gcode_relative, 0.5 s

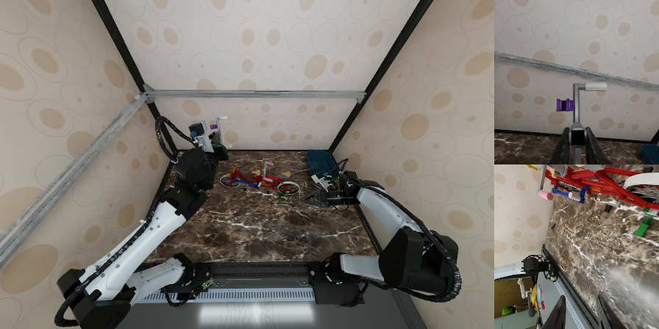R 250 -201 192, 18 86 -48, 27 -51 -82, 31. L 359 166 458, 99 -6 10, -9 -97 23, 16. Camera -55 63 793, 65 -1 -76, -1 -100 1

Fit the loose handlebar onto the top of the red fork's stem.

T1 G91 G1 X0.0 Y0.0 Z0.0 A0.0 B0.0 C0.0 S31.8
T2 G91 G1 X-18.1 Y-6.4 Z-17.2 A5.4 B1.1 C-3.0 S0.0
